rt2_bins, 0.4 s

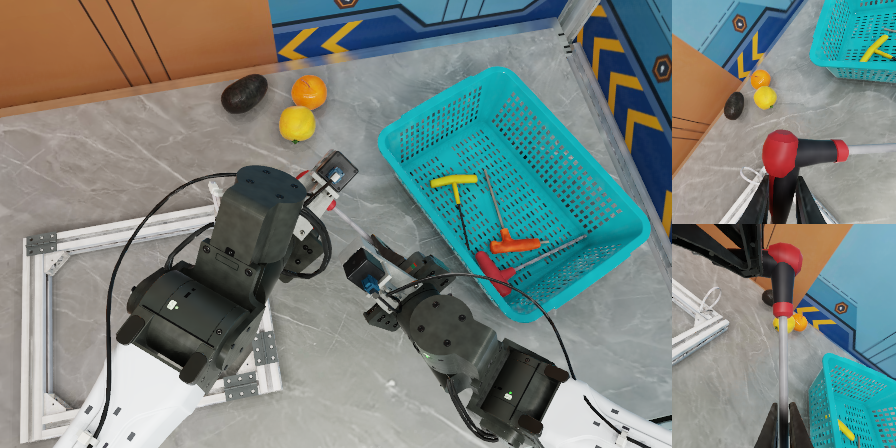R 336 -83 181, 90 27 -34, 40 -79 46, 8. L 394 8 234, 67 -33 -67, -70 -59 -41, 20. Camera 160 7 774, 34 -8 -94, -20 -98 1

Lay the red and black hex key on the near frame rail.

0 128 128 130 128 128 127 197 129 128 127 128 128 128 255
